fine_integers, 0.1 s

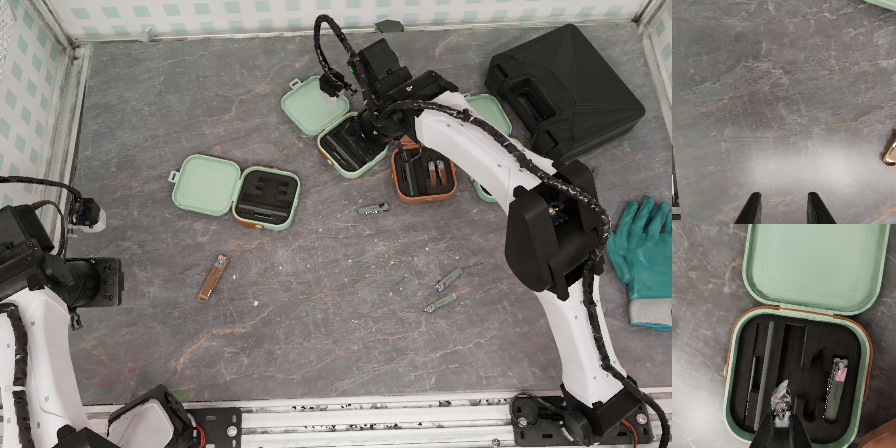R 462 10 65, 29 32 -90, 73 -68 0, 10. L 215 394 102, 33 0 -94, -1 -100 0, 28. Camera -20 47 880, 37 1 -93, -3 -100 -2
46187,1050,6477,-26565,-11603,-6061,1000,21464,39395,10172,-30973,158,-5213,2784

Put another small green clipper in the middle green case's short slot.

48475,558,5804,-27297,-10133,-6511,276,21462,39394,10181,-30976,155,-5214,2770
